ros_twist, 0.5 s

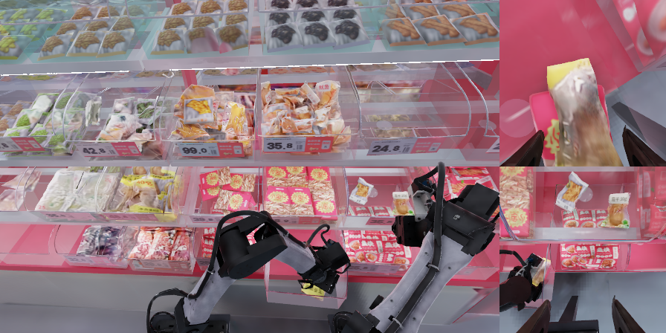R 161 -313 162, 64 -3 -77, -4 -100 0, 55. L 194 -139 -153, 33 -24 -91, -56 -83 2, 73. Camera -240 34 750, 74 5 -67, 2 -100 -6

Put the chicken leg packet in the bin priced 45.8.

right_twist: {linear: {x: 0.000, y: 0.000, z: 0.000}, angular: {x: 0.00, y: 0.00, z: 0.00}}
right_gripper: {position: 0.055}
left_twist: {linear: {x: 0.001, y: 0.000, z: 0.000}, angular: {x: -0.01, y: -0.01, z: 0.00}}
left_gripper: {position: 0.065}
